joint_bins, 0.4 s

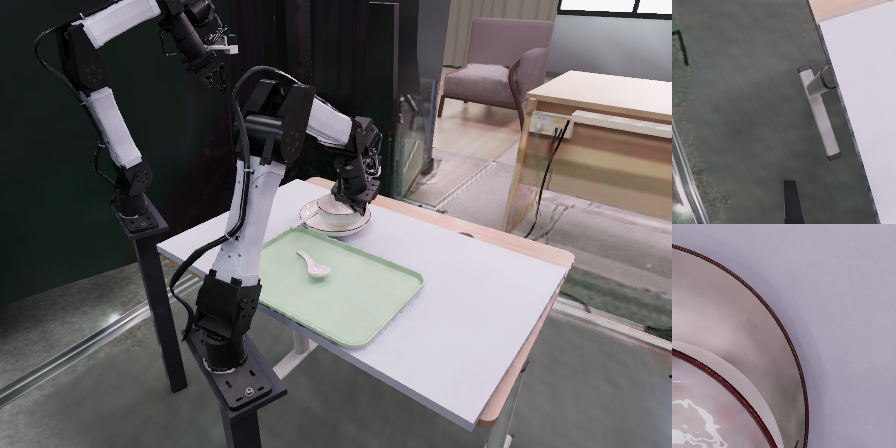R joints 27 120 91 -37 0 1, 442 -84 61, 37 19 -91, 45 -89 0, 6. L joints 13 78 99 -85 7 11, 274 355 301, 44 -1 -90, 1 -100 2, 92. Camera -160 -867 578, 49 72 -49, 83 -56 0

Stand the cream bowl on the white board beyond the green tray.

126 129 160 95 128 126 0 128 128 128 128 128 128 255
